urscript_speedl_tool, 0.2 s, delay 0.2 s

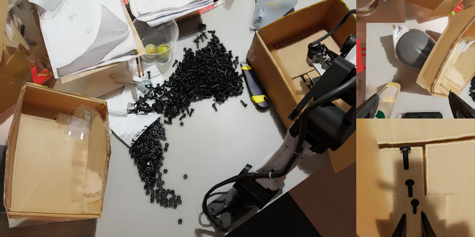R 383 892 389, -3 100 5, 94 1 34, 17. L -399 629 77, -22 90 37, 84 -2 54, 92. Camera 932, 0 94 34, 100 0 0

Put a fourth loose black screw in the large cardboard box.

speedl(in_tool([0.016, -0.039, -0.206, 0.04, 0.01, 0.04]), a=5) # right
rq_move(209) # right
speedl(in_tool([0.000, 0.000, 0.000, 0.00, 0.00, 0.00]), a=5) # left
rq_move(0) # left
